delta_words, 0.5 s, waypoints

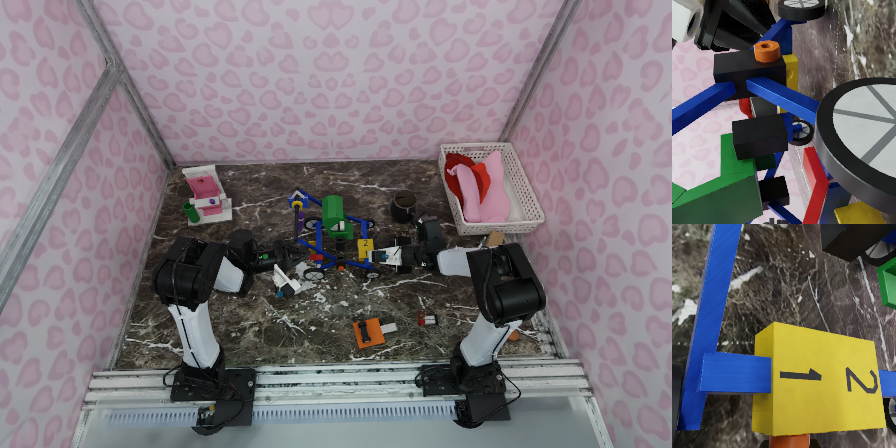R 126 940 518, -71 61 35, -1 -51 86, 16. L -86 900 499, 94 17 29, -18 98 0, 0. Camera 986, 0 83 55, 100 0 0

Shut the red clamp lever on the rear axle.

R right 5 up 3 near 2 tipaway 0 open 29 L left 26 up 23 near 4 tipnear 3 ccw 1 tipleft 1
